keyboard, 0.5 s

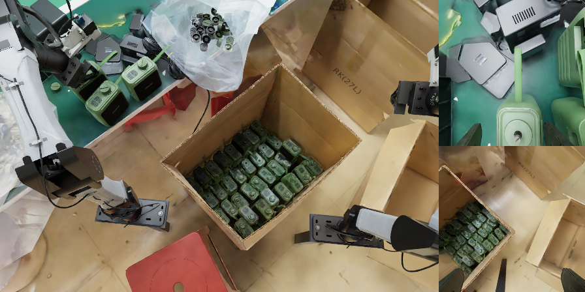R 443 607 329, 8 87 48, 99 -4 -10, 92. L -323 622 431, 27 86 44, 72 12 -68, 59. Camera 1487, 0 94 34, 100 0 0

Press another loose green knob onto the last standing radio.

L> a55 r11 s8 i2 q16 l10 x22
